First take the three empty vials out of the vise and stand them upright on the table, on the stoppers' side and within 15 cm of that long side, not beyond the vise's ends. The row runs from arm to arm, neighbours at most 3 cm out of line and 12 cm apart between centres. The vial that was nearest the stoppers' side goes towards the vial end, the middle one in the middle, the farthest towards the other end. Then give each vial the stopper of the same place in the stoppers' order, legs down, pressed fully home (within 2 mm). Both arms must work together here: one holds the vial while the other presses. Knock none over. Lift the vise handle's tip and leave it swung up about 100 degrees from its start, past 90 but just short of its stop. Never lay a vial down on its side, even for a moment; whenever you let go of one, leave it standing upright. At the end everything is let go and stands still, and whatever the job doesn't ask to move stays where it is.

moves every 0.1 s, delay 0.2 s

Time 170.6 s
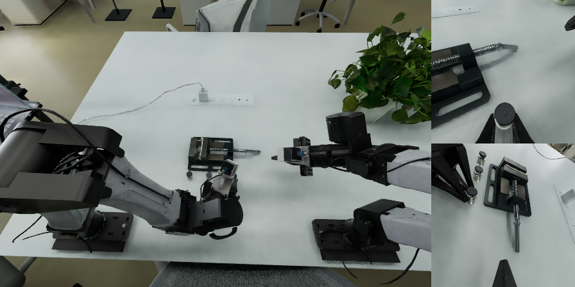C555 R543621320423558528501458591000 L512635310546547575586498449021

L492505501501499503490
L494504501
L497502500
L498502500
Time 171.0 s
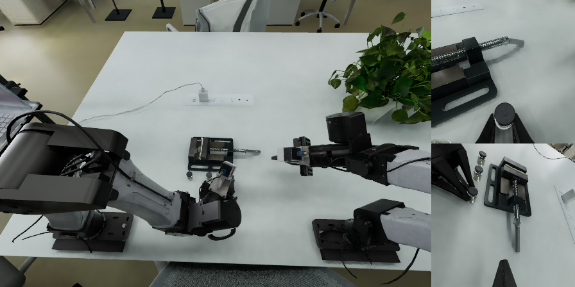C555 R543621320423558528501458591000 L510637310544547577587501450021

hold
hold
hold
R500503510503503498522 L500501499499500501517
R501508520506505496522 L500501499499501501517
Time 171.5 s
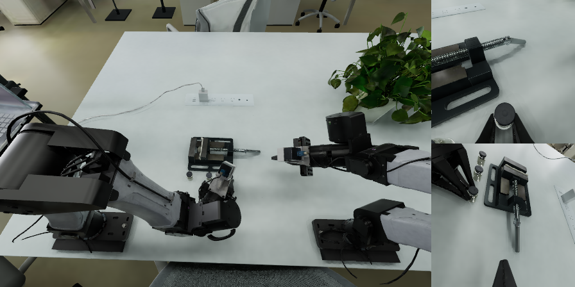C555 R543621320423558528501458591000 L509637311543547577587502450021

R501514532509508493516 L500501499499501501513
R501517541511510491500 L502500499
R500510536511509492500 L503499499
R492509527509505495500 L499493496500500500500
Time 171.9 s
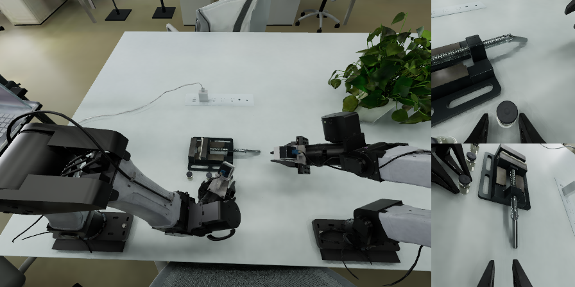C555 R544628326429562532503457590021 L509637311542548577587503451036

R484507521506502498500 L495488494500500501500
R485503516504501500500 L492480491
R490496515504502501500 L490473490500499501500
R494487516506503503500 L488461492500498501500
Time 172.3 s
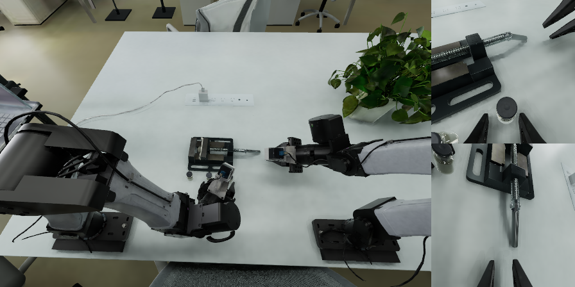C555 R542635329434567532501457590021 L508637309542549576586505450036

R494487514506502503500 L486455494501498503500
R495489511505502502500 L489463498502498502500
R495490510504502502500 L484464502499498502500
R496492508503501502500 L475467505496499503500
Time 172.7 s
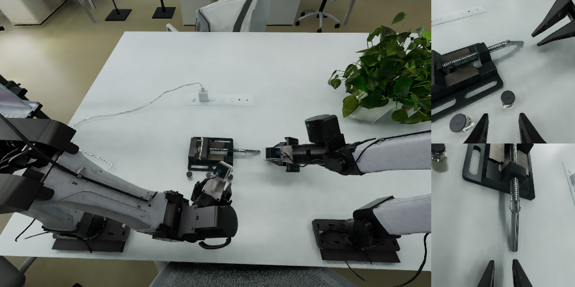C555 R541634331433566535502455589021 L505626306542551575586505449036

R497494506 L474468505495500503500
R499497503 L469471506493500503500
L462481508492501507500
L458487508491501509500
